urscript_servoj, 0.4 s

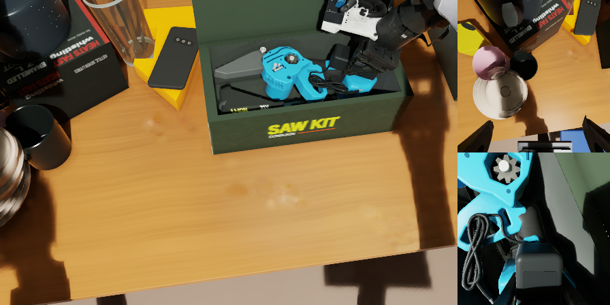R joints 5 137 125 -67 -24 -68, 504 -193 94, 16 43 -89, 96 -26 4, 40. L joints 12 78 98 -85 6 11, 274 342 304, 43 -1 -90, 0 -100 1, 92. Camera -1 -1 711, 45 4 -89, 3 -100 -4
servoj([0.0786, 2.3905, 2.1855, -1.1668, -0.4162, -1.1955]) # right
rq_move(144) # right
servoj([0.2008, 1.3634, 1.7039, -1.4873, 0.1021, 0.1890]) # left
rq_move(0) # left

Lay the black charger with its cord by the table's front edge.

servoj([0.0819, 2.3844, 2.3952, -1.3378, -0.4263, -1.1862]) # right
rq_move(175) # right
